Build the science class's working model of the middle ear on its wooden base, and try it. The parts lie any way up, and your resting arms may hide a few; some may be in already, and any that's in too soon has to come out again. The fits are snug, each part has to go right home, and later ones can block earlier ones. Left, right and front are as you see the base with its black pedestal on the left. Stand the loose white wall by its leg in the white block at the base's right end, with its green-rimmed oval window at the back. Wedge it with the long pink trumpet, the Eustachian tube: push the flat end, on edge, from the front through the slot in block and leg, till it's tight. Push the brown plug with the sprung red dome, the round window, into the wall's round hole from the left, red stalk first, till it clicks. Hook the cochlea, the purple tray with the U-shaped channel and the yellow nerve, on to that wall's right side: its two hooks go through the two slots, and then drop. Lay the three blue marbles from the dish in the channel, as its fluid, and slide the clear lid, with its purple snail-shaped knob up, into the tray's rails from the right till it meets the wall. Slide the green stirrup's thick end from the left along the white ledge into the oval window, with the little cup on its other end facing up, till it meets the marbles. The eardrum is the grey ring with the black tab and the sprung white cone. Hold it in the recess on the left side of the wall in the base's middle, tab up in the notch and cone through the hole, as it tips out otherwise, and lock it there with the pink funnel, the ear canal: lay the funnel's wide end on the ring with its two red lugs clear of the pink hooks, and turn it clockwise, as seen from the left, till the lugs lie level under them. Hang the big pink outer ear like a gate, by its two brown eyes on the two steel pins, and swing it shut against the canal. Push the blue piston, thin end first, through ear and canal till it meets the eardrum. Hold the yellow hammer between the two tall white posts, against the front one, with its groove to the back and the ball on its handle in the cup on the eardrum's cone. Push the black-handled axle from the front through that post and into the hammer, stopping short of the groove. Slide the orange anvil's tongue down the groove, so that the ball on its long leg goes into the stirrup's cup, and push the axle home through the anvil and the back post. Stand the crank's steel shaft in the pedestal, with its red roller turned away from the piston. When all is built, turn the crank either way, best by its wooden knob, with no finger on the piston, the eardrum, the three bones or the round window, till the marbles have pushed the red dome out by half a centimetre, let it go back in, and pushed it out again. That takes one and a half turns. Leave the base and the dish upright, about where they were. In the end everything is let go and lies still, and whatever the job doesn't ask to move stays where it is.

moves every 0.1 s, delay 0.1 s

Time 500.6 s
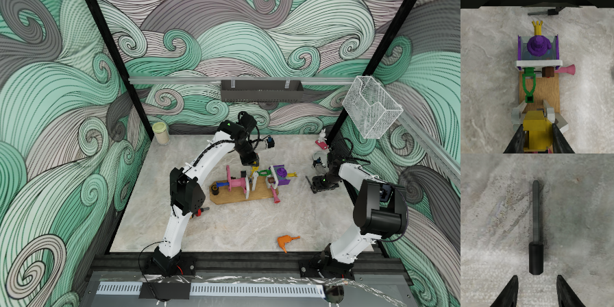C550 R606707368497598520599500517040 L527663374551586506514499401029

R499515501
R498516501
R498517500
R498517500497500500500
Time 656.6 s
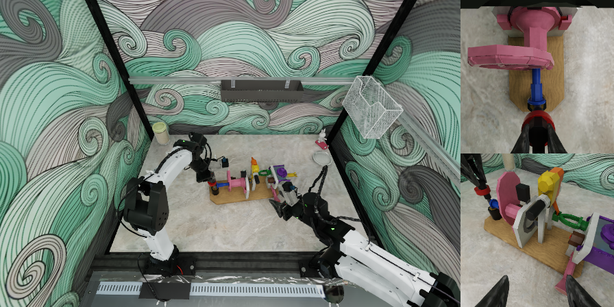C550 R545678343444544570578500562059 L480682365540591505514500401020

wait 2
L501501500
L501502500
L501503500
L500504500499499500490
L500505499
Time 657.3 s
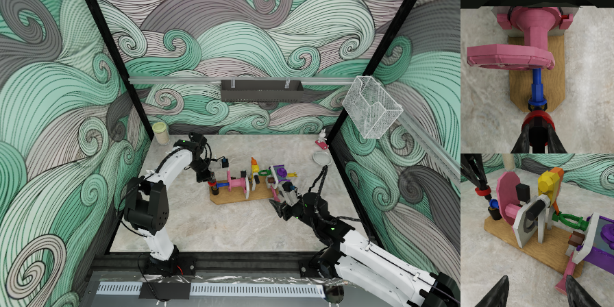C550 R545678343444544570578500562059 L480683365540591505514500401020

L500505500
L501505499499499502490
L502505499
L503505499499500504490
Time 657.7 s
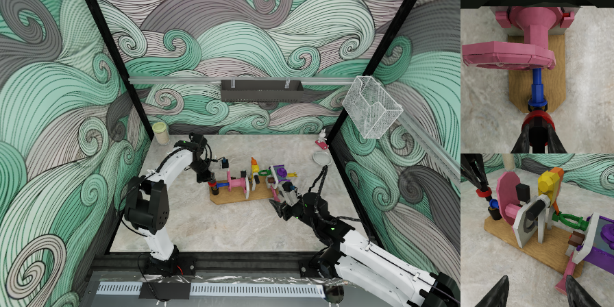C550 R545678343444544570578500562059 L480684365540591505514499401020

L503505500499499505490
L503505500499499506490
L503503500499499507490
L502500500500498505490
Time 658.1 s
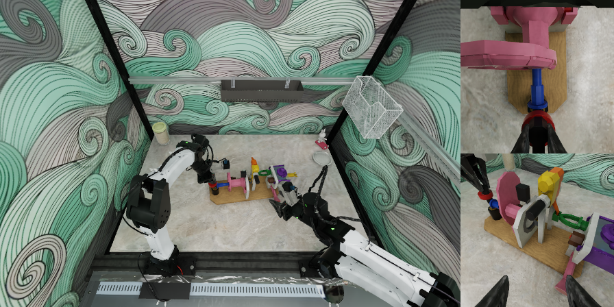C550 R545678343444544570578500562059 L480686366537593504513499401020

L502497501500498504490
L502496501
L501496500
L501496501
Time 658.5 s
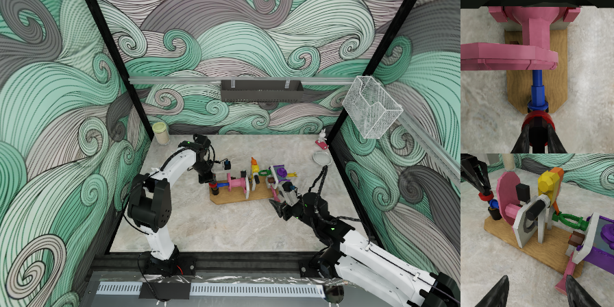C550 R545678343444544570578500562059 L480686366535594504513499401020

L501497501
L500497501
hold
hold
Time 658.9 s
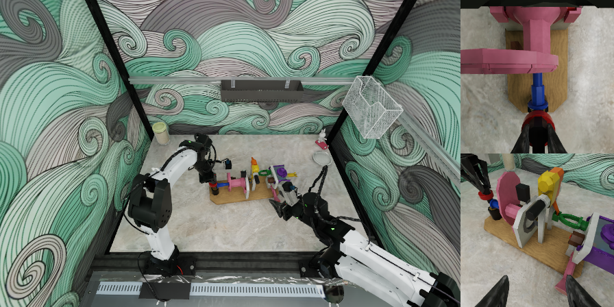C550 R545678343444544570578500562059 L481685366534594504515500401020

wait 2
L498500501501500498490
L497501501501500497490
L496501500501500496490
L496501498501500494490
L496501498501501493490
L496500498502501493490
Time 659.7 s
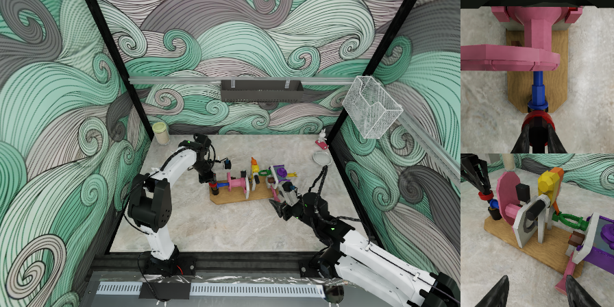C550 R545678343444544570578500562059 L480686366535593504516498401020

L497499498502502495490
L498499498502502496490
L499500497503502498490
L500502497502502498490
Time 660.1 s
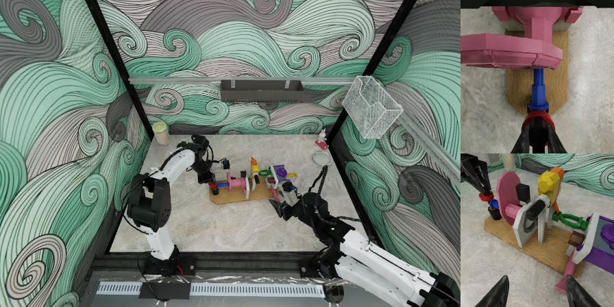C550 R545678343444544570578500562059 L480687366538592504515498401020

L501505497502502499490
L502507498502502501490
L502507498
L500510498501501502490
L500513498
L500516498500501503490
L500518498500501503490
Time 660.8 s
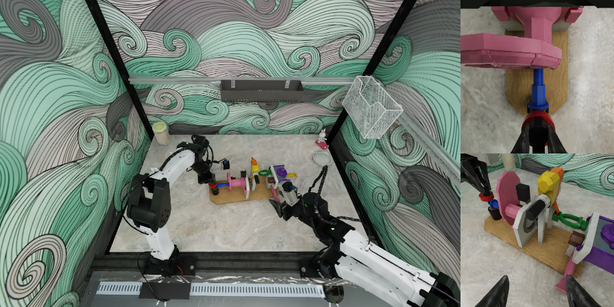C550 R545678343444544570578500562059 L480687366538592504515498401020

L500518498500501503490
L500518498500501503490
L500518498500501503490
L500518498500501503490
L500518498500501503490
L500518498500501503490
L500518498500502503490
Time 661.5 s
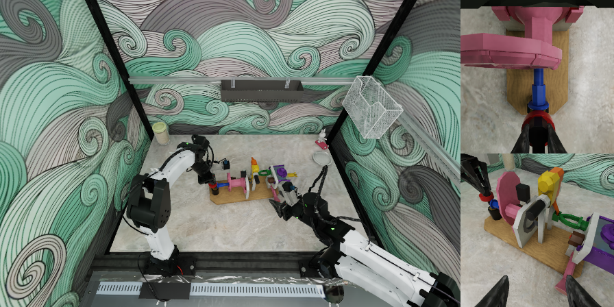C550 R545678343444544570578500562059 L480687366538593505516498401020

L500518498499502503490
L500518498499502503490
L500518498499502503490
L500518498499502503490
L500518498499502503490
L500518498499502503490
L498514499500501501490
L497510499500501499490
L496506499501501498490
L496503498501501496490
L497501498502502496490
L497498498502502496490
L497498498502502497490
L497497498502502497490
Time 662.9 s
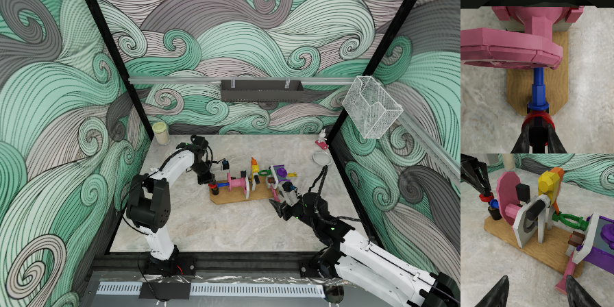C550 R545678343444544570578500562059 L480688366539592504516498401020

L498498498502502497490
L498499498502502497490
L499501497502501498490
L500502497502501498490
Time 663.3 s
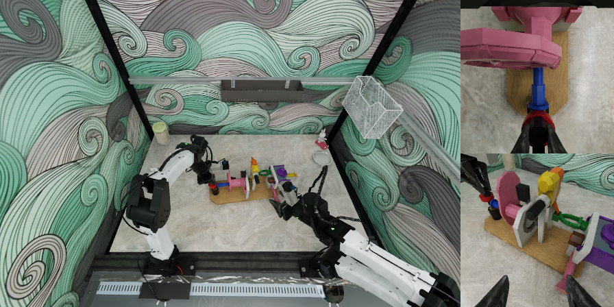C550 R545678343444544570578500562059 L480688366540592504515498401020

L500503497502501498490
L500503498
L500503498
L500503498
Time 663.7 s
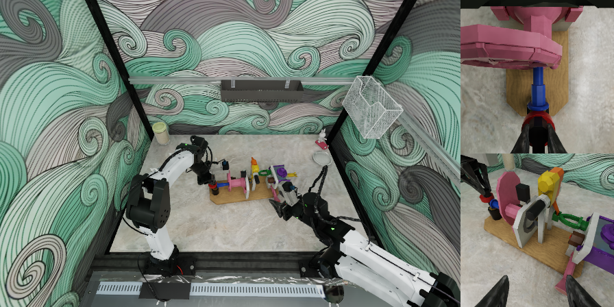C550 R545678343444544570578500562059 L480688366540592505515498401020

L500503498
L500503498
L500503498
L500503498
L500503499
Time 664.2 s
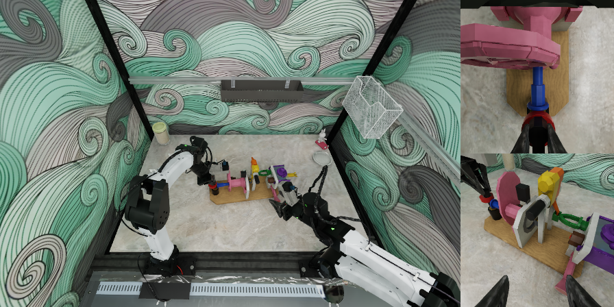C550 R545678343444544570578500562059 L480688365540591506515500401020

L500502499
L500502499
L500502499
L500502499
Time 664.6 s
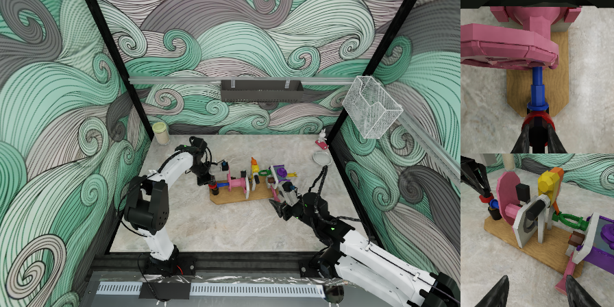C550 R545678343444544570578500562059 L480688365541591506514500401020

L500502499
L500502499
L500502499
L500502499
L501503499499500502490
L502504499498500504490
L503506499498500505490
L501508500498500505490
L501510500497500506490
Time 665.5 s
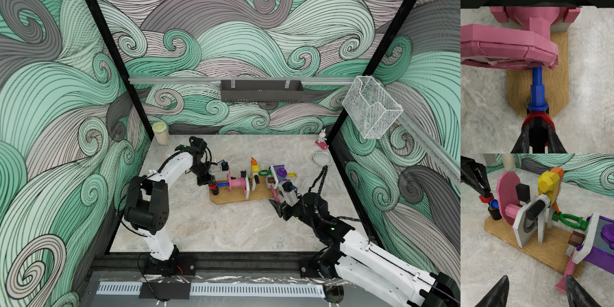C550 R545678343444544570578500562059 L480688365541591506514501401020

L501513500497499506490
L500507499498499505490
L500503499498499504490
L500503499499499504490
